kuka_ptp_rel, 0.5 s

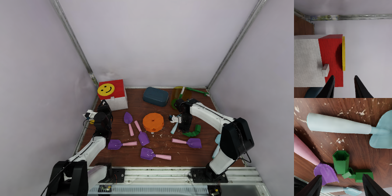R joints 24 102 77 -72 8 -40, 273 -205 83, -8 -19 -98, 90 -43 1, 65. L joints 0 69 25 44 -17 -89, 381 352 236, 96 29 0, 0 -1 100, 36. Camera -49 63 800, 64 1 -77, 0 -100 -1

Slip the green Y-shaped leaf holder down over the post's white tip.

R: PTP_REL {A1 -0.85, A2 0.67, A3 -8.29, A4 9.35, A5 -0.03, A6 -1.36}
R: GRIP(64.2)
L: GRIP(36.3)
